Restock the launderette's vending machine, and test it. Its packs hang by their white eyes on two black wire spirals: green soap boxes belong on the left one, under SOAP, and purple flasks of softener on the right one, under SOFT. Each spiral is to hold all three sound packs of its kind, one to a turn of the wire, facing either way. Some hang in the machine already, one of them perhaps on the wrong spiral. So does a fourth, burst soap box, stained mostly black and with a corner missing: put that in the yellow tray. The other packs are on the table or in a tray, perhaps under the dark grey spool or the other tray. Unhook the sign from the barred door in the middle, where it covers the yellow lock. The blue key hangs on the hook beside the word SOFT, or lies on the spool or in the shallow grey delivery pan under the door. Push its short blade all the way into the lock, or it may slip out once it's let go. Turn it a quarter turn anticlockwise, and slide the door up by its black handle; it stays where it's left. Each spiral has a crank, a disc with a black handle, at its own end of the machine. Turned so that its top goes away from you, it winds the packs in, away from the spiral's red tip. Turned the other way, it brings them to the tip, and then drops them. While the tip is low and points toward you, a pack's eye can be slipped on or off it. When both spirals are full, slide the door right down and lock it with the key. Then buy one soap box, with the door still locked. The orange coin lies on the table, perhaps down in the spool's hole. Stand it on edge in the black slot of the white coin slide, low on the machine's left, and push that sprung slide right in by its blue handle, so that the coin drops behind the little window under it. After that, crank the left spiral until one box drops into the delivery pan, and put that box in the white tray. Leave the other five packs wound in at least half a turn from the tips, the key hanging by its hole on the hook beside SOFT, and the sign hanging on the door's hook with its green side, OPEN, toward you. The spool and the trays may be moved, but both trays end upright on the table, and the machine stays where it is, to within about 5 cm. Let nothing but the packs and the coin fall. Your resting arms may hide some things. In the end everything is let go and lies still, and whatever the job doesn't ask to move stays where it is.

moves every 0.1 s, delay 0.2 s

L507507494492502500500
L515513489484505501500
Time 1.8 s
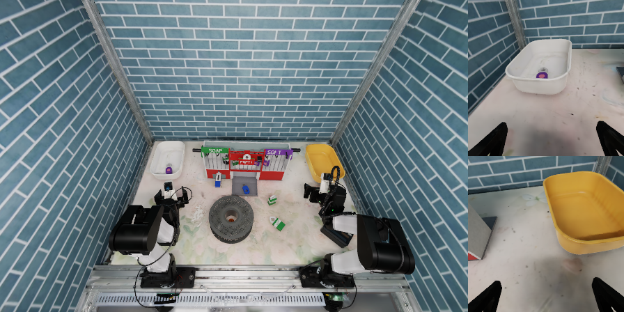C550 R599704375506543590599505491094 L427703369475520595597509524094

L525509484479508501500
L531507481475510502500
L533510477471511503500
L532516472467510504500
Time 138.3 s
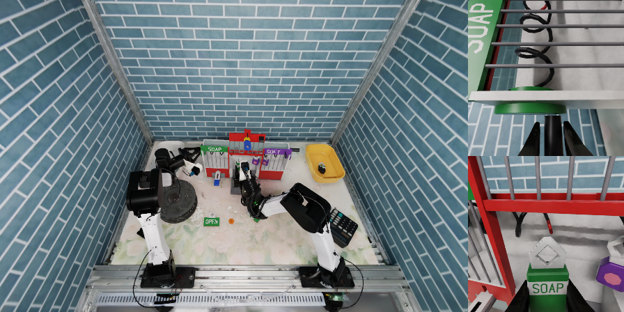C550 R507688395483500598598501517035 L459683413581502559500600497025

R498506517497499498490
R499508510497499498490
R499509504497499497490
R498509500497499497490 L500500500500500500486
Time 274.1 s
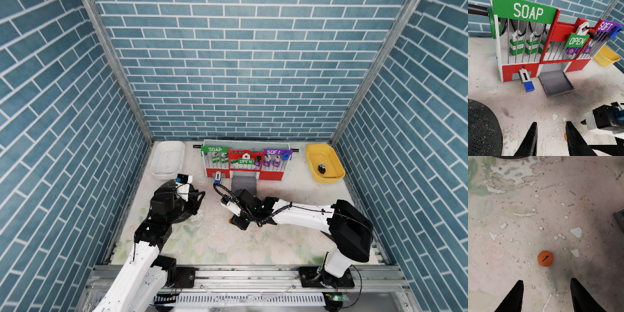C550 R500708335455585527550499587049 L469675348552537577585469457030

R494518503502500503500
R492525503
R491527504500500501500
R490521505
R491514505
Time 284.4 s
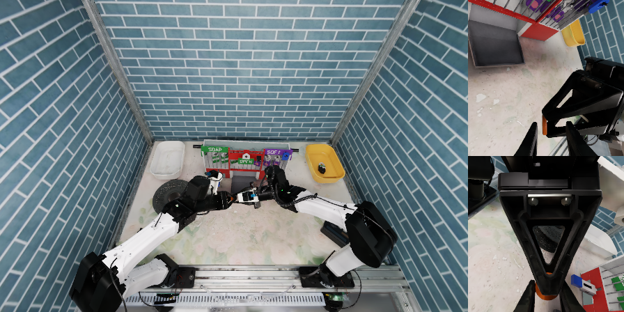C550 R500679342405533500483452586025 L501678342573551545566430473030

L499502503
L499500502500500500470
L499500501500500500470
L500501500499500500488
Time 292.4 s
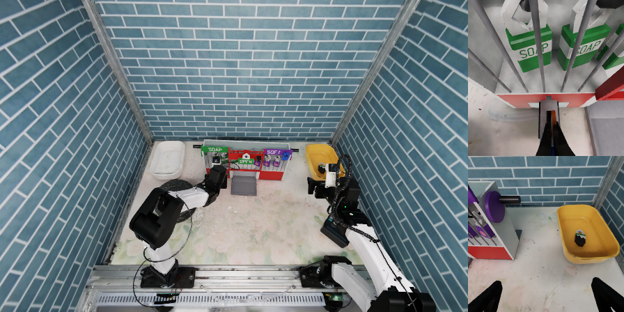C550 R592675366501541591600499500093 L481704389504555584600501494003

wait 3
L498501500
L496502501
L496503501
L497503502
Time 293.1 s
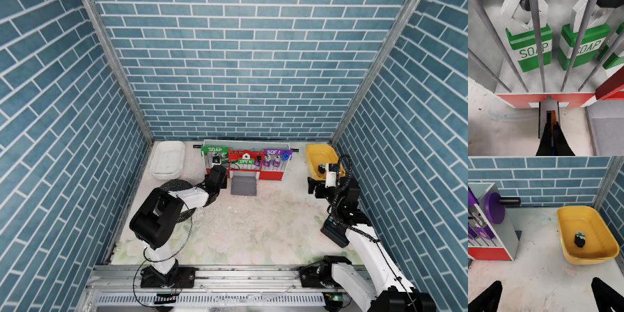C550 R592675366501541591600499500093 L481704389504555583600501495003

L500502502
L502500502
L502500503
L502501503
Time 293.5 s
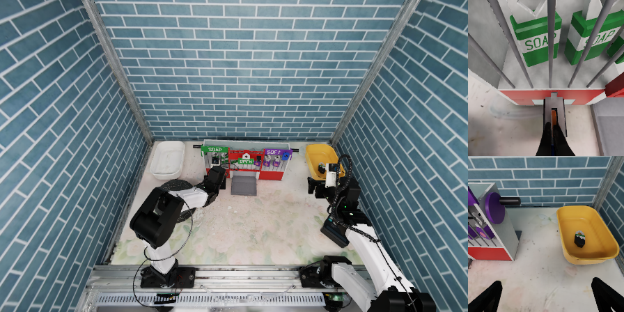C550 R592675366501541591600499500093 L479706389503556582600502495003

L502503503
L502504502
L502504501
L501503501
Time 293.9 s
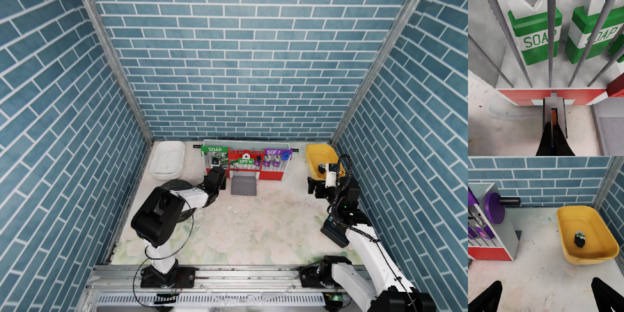C550 R592674366501541591600499500093 L480707389503555583600501495003

L501503500
L501503500
L500503500
hold
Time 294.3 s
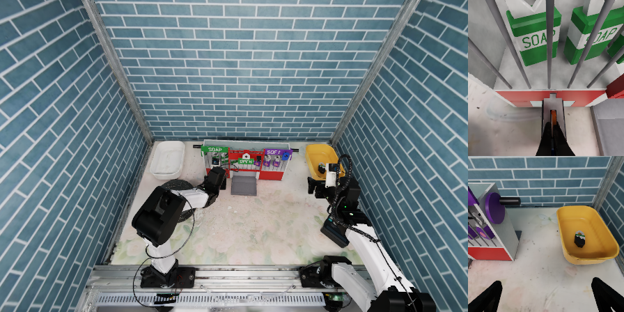C550 R592674366501541591600499500093 L480708390503555583600501495003

hold
hold
L501498501
L500498501
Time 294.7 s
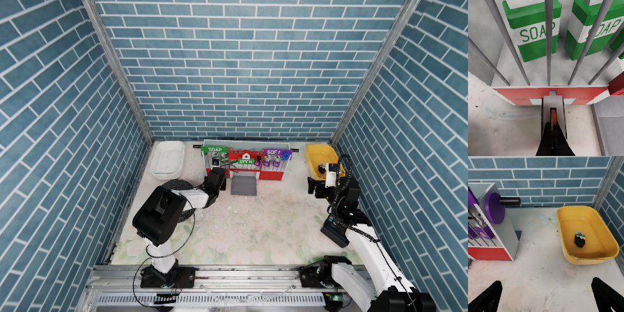C550 R592674366501541591600499500093 L480708389504556583600501495003

L500498501
L500498501
L500498501
L500498501
hold
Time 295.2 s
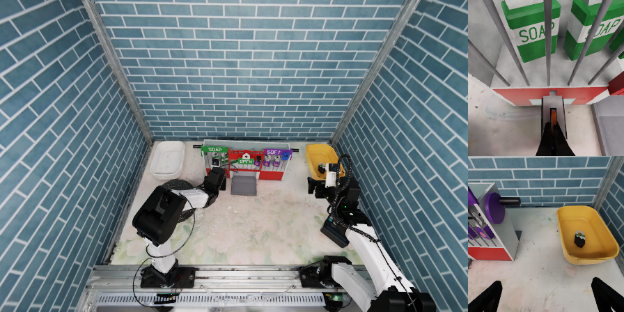C550 R592674366501541591600499500093 L480708389504555583600501494003

hold
L500499500500499500514
L500499500500499500514
L500499500500499500511
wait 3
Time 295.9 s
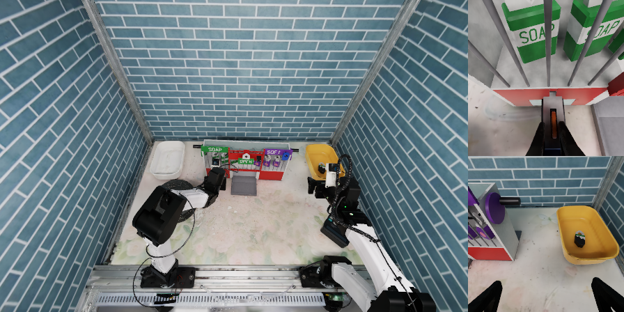C550 R592674366501541591600499500093 L480708389504555583600501494016

L499490494501499500500
L499481488502499500500
L500478480508499499528
L501477474513498497528
L503491475513499497515
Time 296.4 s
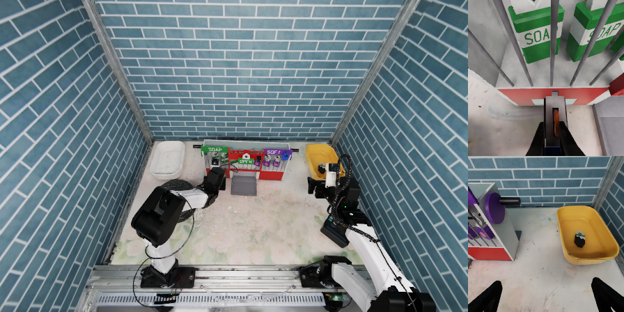C550 R592674366501541591600499500093 L478706388503554584600502496028

L504498484512500497500
L503498493511499497500
L504497499508499497500
L505500501505500498500
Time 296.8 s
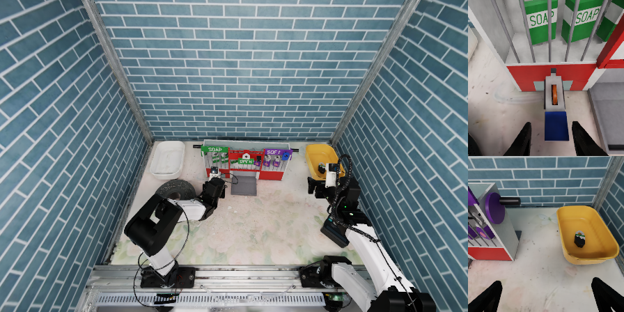C550 R592674366501541591600499500093 L478707380503547588600502496043

L503505500
L502509499500501500500
L501511498
L502511498499501501500
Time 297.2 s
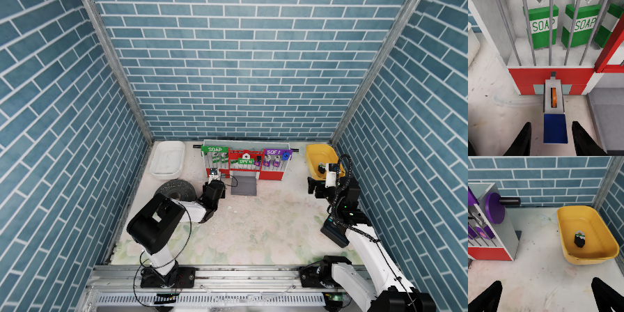C550 R592674366501541591600499500093 L479707381503543590600500496043

L502509498
L502506498
L502504498
L503503497
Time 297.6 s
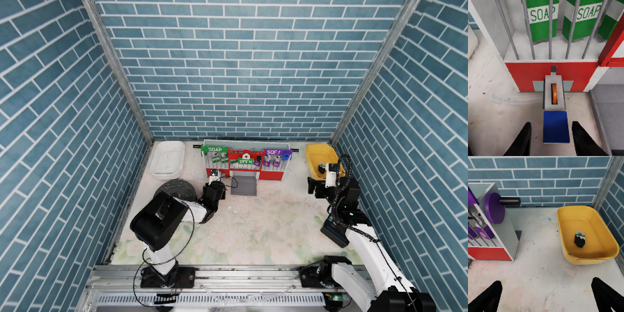C550 R592674366501541591600499500093 L479709381503544590600501496043

L502504497
L502504497
L501504498
L502502499
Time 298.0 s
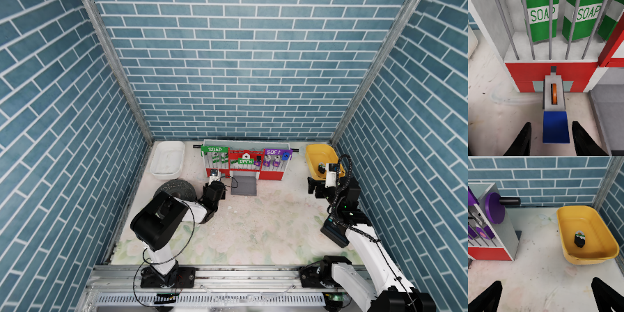C550 R592674366501541591600499500093 L479710381503544590600501496043

hold
hold
hold
hold
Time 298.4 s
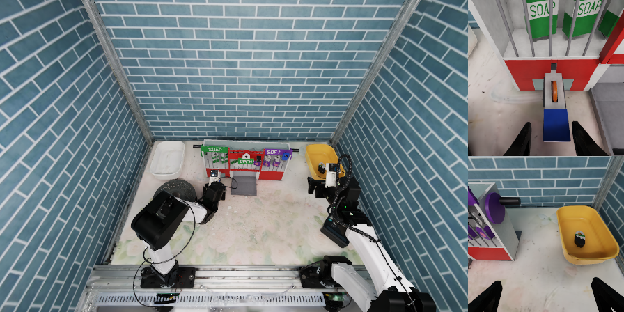C550 R592674366501541591600499500093 L479710380503544590600501496043

hold
hold
L501500499
L502501499500501501500
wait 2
L500500500500500500460
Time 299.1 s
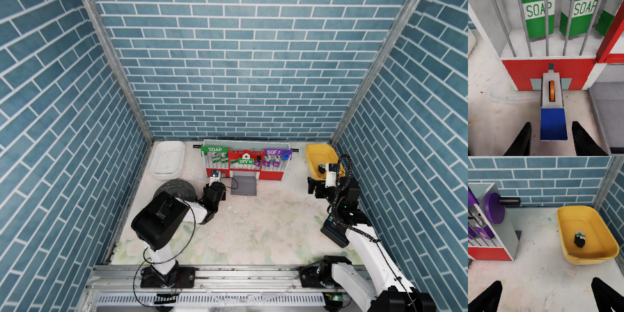C550 R592674366501541591600499500093 L480710380504544590600502495043

L499499500500500500460
L500499500500500500475
L501499500499501499475
L501499500499501499475
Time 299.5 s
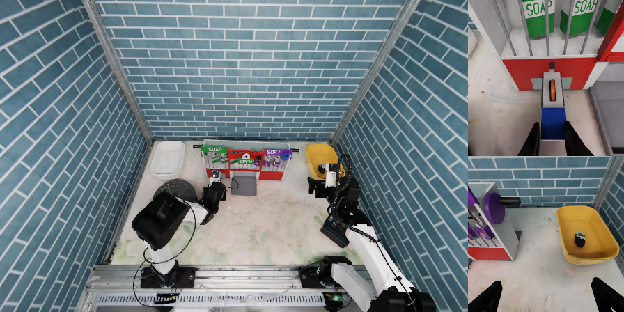C550 R592674366501541591600499500093 L479710380503544590600502495026

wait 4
L502500506
L503500511
L504499517
L505500522
L505499524
L505499525
L505499524
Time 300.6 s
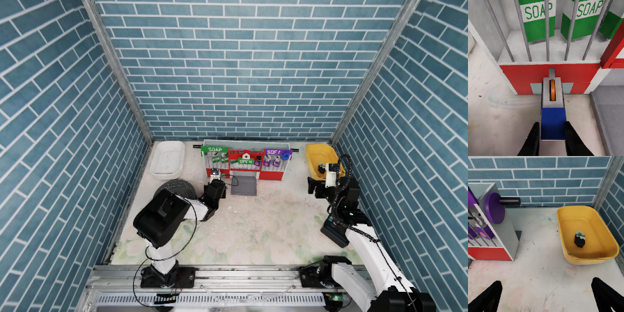C550 R592674366501541591600499500093 L480710384503545589600502495026

L505499525
L505499525
L505499525
L504499519
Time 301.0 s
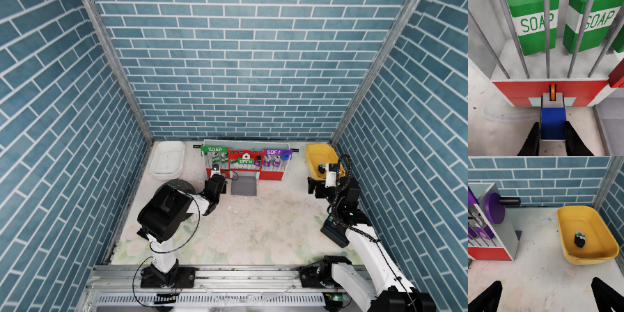C550 R592674366501541591600499500093 L480710390503546589600502496026

L504499513
L504499509
L504499508
L504499508
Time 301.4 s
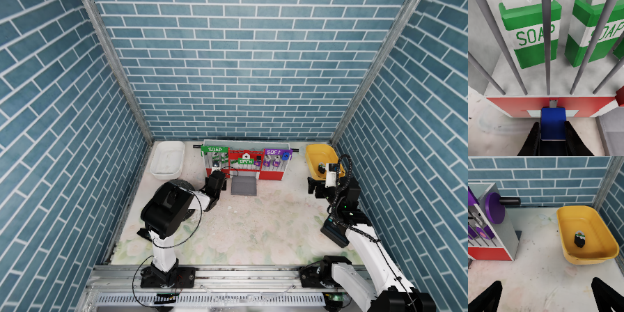C550 R592674366501541591600499500093 L480710393503546589600502496026

L504499508
L504499507
L503499506
L503498497502501500490
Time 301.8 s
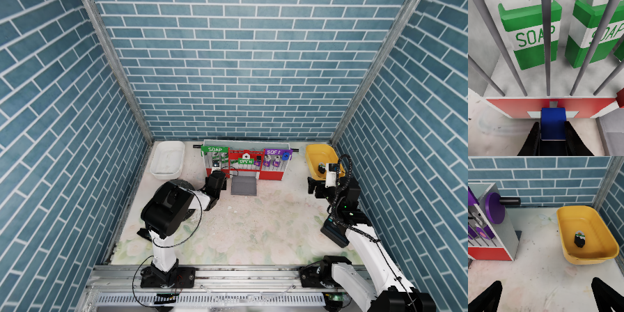C550 R592674366501541591600499500093 L480710393503546589600502495026

L502498488
L501498480
L498499475
L498499476
L499499483
L499499486
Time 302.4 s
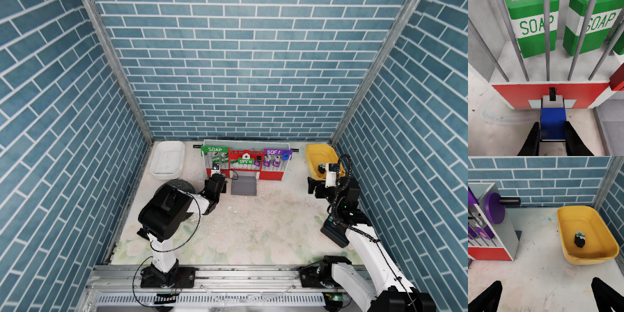C550 R592674366501541591600499500093 L480710388504545589600502495026

L499499487
L500499486
L500499486
L500499487
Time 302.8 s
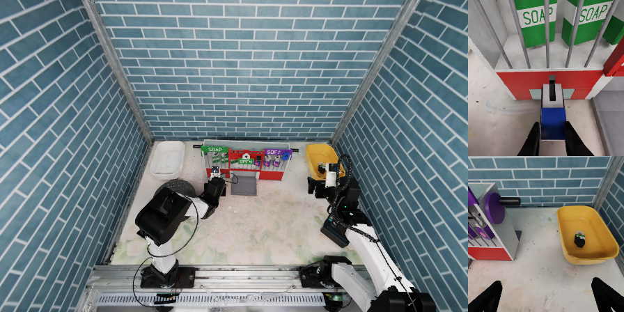C550 R592674366501541591600499500093 L480710385504545589600501495026

L501499487
L501500488
L501500491
L501500493
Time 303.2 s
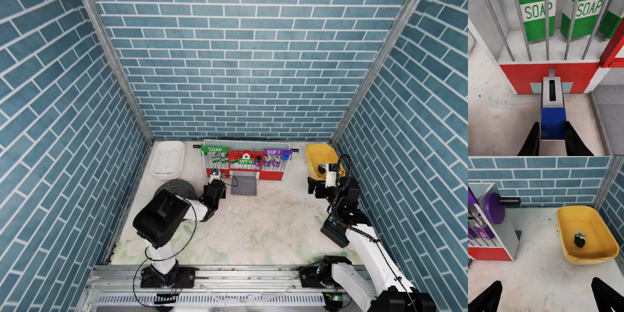C550 R592674366501541591600499500093 L479710382504545589600501495026

L501500495
L501499495
L501500495
L501499495
L501500496
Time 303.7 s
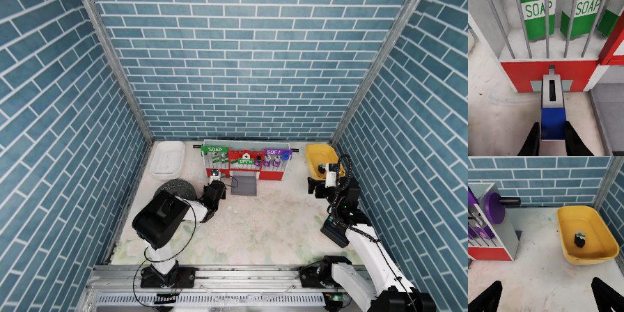C550 R592674366501541591600499500093 L479710381504545589600501495026

L502500497
L502499499
L501499499
hold
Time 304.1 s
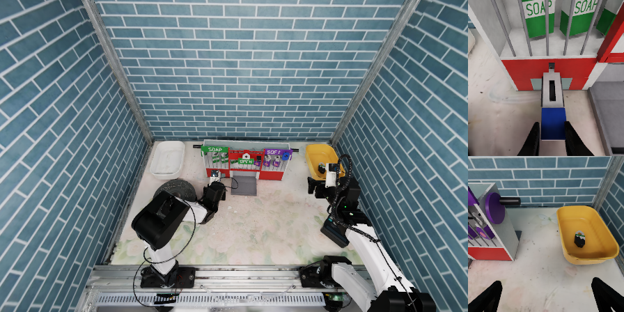C550 R592674366501541591600499500093 L479710380504544590600501495026

L501500499500500500519
L501500500500500500519
L501500500500500500517
L497499502
L495499503
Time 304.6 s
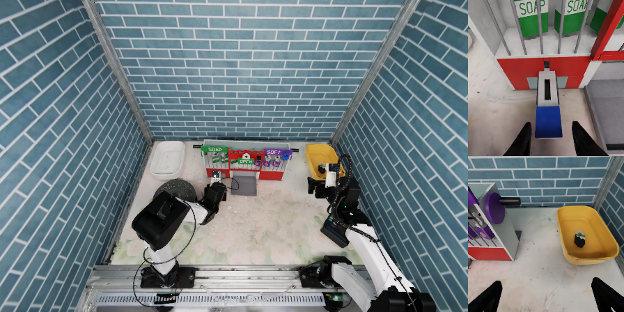C550 R592674366501541591600499500093 L481710379506544589600501493043

L495499502
L495489497498499502500
L494480493496499503500
L495456494501501503500
L498438498506503502500
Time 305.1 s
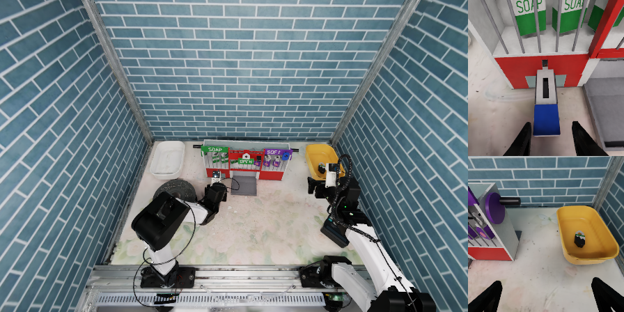C550 R592674366501541591600499500093 L481709378505546588600502493043

L497447505511507506500
L493464509514510511500
L489482511515513515488
L488486510517515517488
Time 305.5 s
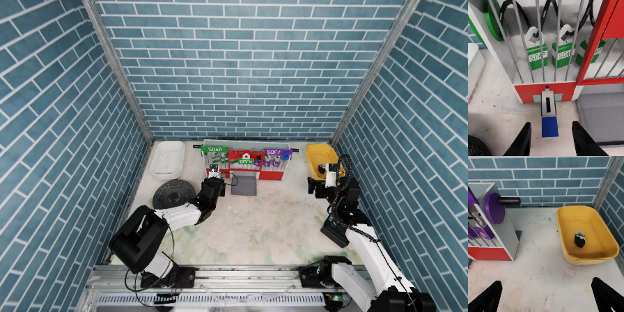C550 R592674366501541591600499500093 L480692379509537593599505489043

L491482510519517517493
L495478510521518517500
L495478509521518517500
L495481506521518518500
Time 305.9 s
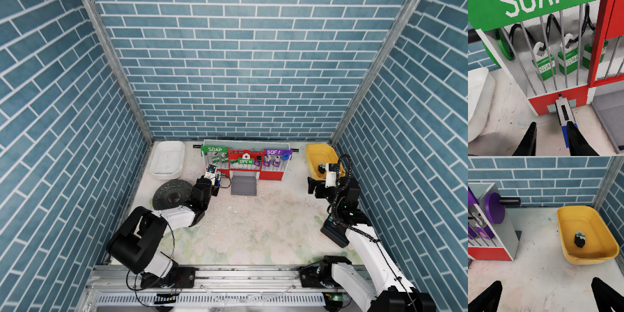C550 R592674366501541591600499500093 L474690381515526595595523478032

L495482504521518518500
L495482501521519518500
L496481499521519518500
L496481498521519518500
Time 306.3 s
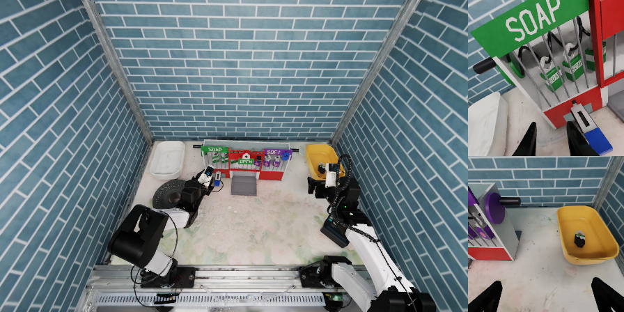C550 R592674366501541591600499500093 L469688383525515596586543471032

L497482497521519518500
L497484496521520519500
L497485496520520519500
L497485495520520519500
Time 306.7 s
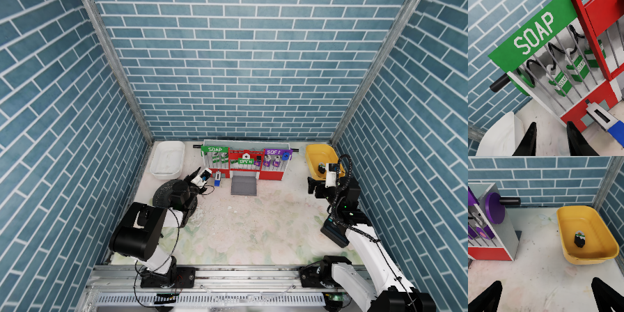C550 R592674366501541591600499500093 L463684384539504592570563468032

L497487495520520518500
L497487496520520518500
L496486498520520518500
L496483500521520518500
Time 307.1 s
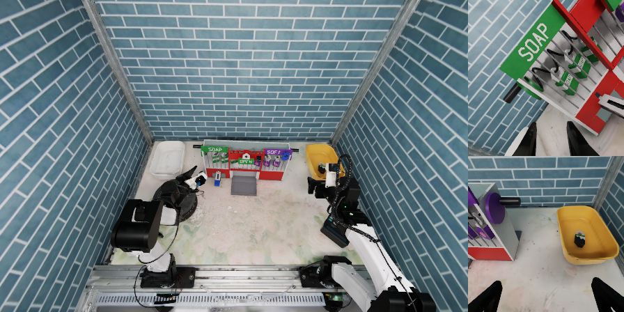C550 R592674366501541591600499500093 L459684383551499586556577468032

L495484503520519518500
L495488505519519518500
L494491509517519518500
L493493512516518518500
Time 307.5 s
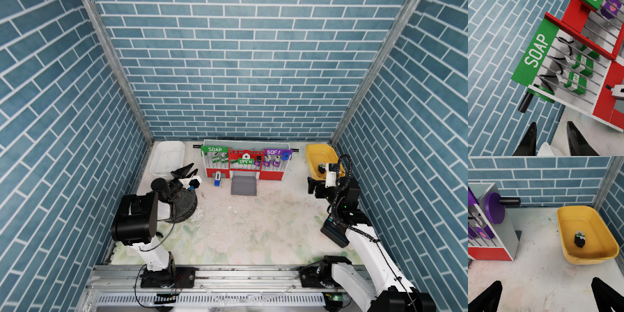C550 R592674366501541591600499500093 L456679385564494577538590476032

L492496515515518517500
L492501518512518516500
L490505521510517516500
L489505522509516515500
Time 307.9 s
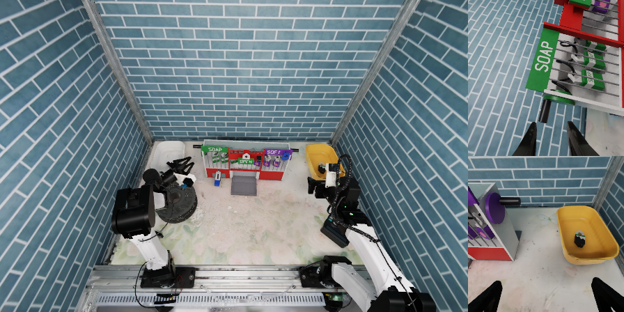C550 R592674366501541591600499500093 L452673392578492562516599493032

L491507525507513512500
L494510526503509508500
L497513525500506505500
L498513520497504503500
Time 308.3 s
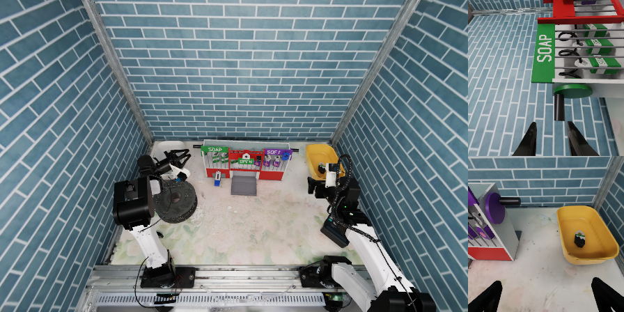C550 R592674366501541591600499500093 L449670400585495553503600506032

L500511518497503502500
L501510516496503500500
L502511515495502500500
L502511513495502499500
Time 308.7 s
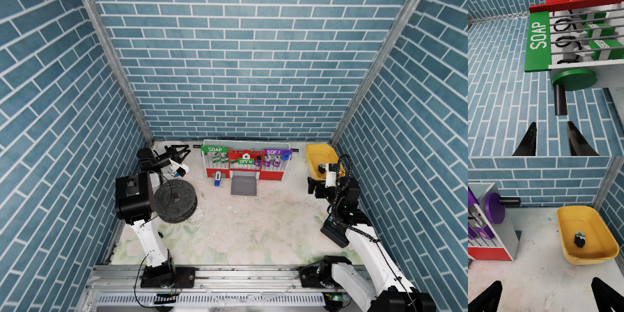C550 R592674366501541591600499500093 L448670405586496551499600510032

L504510512495502499500
L503509512495501499500
L503510513495501499500
L502510511495501498500
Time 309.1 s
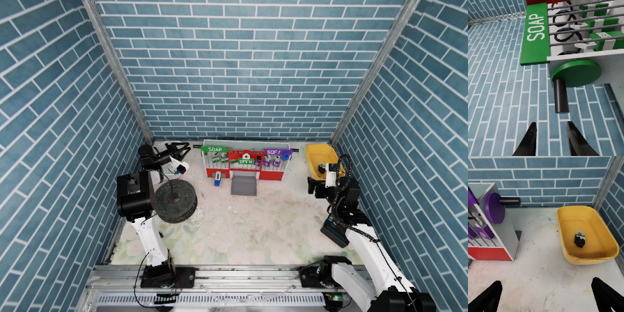C550 R592674366501541591600499500093 L449670408586496550498599510032

L502511509495501498500
L501511506494500498500
L501508505495500498500
L501507505495500498500
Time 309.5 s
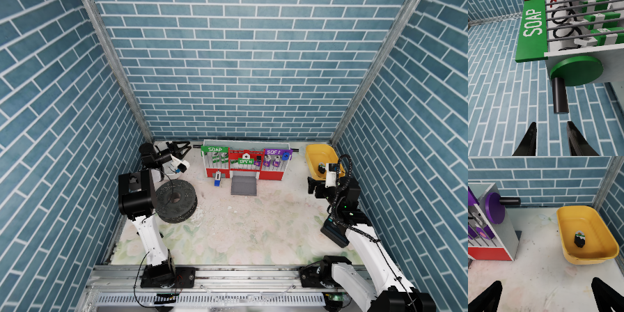C550 R592674366501541591600499500093 L449671410587497550498599510032

L501507505495500498500
L501507504495500498500
L500506503495500498500
L499504502497500499500
